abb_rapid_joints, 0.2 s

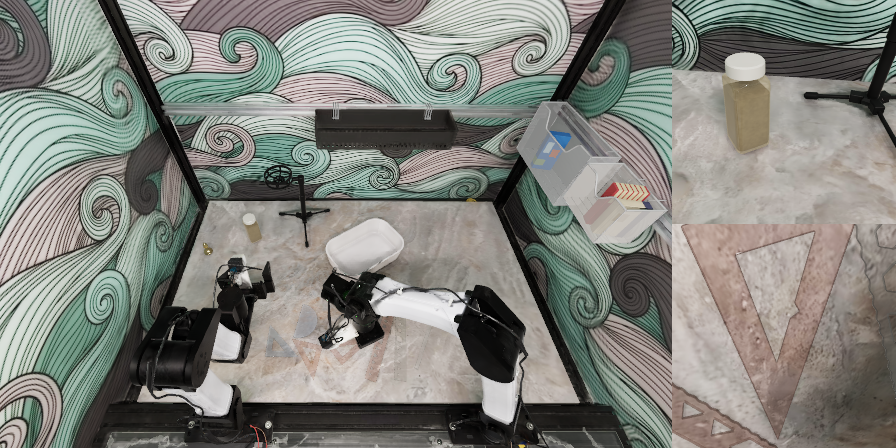R joints 56 112 82 -61 4 -57, 204 -14 55, 5 -6 -100, 91 41 3, 49. L joints -3 91 11 73 -5 -4, 366 302 122, 99 4 -14, 5 -100 7, 94. Camera -121 54 884, 65 1 -76, 1 -100 0
T_ROB_R: MoveAbsJ [56.5,112.3,82.1,-60.9,3.9,-56.9], vmax, fine, tool0;
T_ROB_R: g_MoveTo 48.6;
T_ROB_L: MoveAbsJ [-2.6,91.1,11.0,72.5,-4.7,-4.4], vmax, fine, tool0;
T_ROB_L: g_MoveTo 94.0;

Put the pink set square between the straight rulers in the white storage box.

T_ROB_R: MoveAbsJ [56.4,112.2,82.3,-60.9,-0.3,-57.6], vmax, fine, tool0;
T_ROB_R: g_MoveTo 49.4;
